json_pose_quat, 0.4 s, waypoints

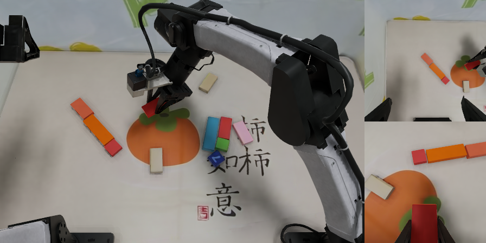R 322 103 73, -35 52 -78, 84 55 -1, 31. L 275 319 310, 43 -3 -90, -2 -100 2, 92. Camera -3 45 619, 45 -1 -89, 0 -100 2
{"right": {"position": [0.322, 0.103, 0.073], "rotation": [0.291, -0.451, -0.830, -0.152], "gripper": 0.031}, "left": {"position": [0.275, 0.319, 0.310], "rotation": [0.014, 0.975, -0.008, 0.221], "gripper": 0.092}}

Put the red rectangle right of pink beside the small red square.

{"right": {"position": [0.296, 0.155, 0.051], "rotation": [0.310, -0.298, -0.889, -0.157], "gripper": 0.000}}
